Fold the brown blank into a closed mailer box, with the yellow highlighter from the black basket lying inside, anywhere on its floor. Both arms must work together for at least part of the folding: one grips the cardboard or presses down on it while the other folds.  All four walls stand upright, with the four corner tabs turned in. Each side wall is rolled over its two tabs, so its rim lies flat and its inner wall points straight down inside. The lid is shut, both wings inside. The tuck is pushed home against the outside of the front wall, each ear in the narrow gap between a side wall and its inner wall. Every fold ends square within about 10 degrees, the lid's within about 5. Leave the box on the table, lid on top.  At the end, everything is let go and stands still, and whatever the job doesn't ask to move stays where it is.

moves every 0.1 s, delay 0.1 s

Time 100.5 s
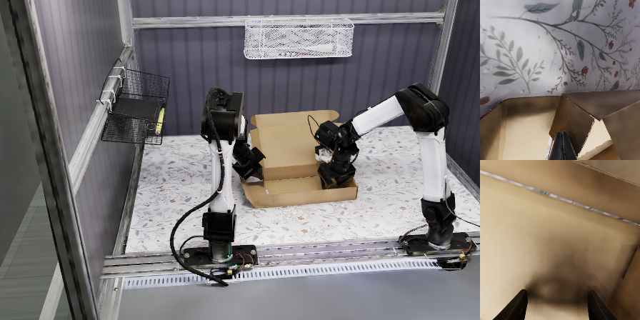C530 R573723588491597523589497545057 L517720589547585522578448535000

R496511492496498500500 L491491470500496501500
R496511492496498500500 L491490466499496502500
R496511492496498500500 L493493462497497502500
R496511492496498500500 L494498464496497502500
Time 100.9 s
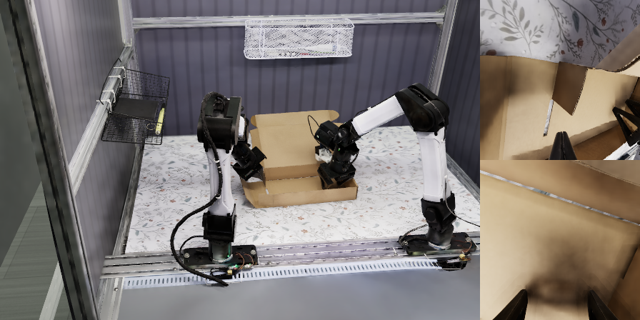C530 R573723588491597523589497545057 L516714581547584526578446533000

R496511492496498500500 L495499461496497502500
R496511492496498500500 L498500458496497502500
R496511492496498500500 L498503464495497502500
R496511492496498500500 L498506463495497502500
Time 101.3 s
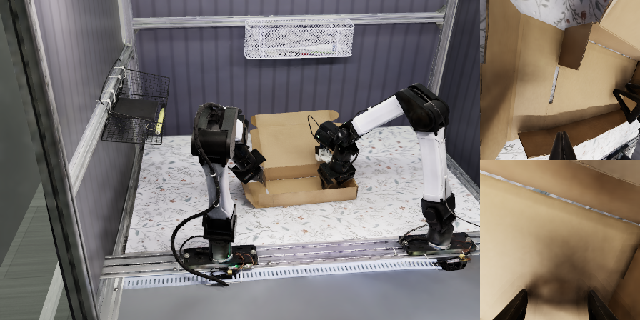C530 R573723588491597523589497545057 L516710571547584527577446533000

R496511492496498500500 L498511461494496503500
R496511492496498500500 L498514463494496503500
R496511492496498500500 L501509466498497502500
R496511492496498500500 L502506469502498501500
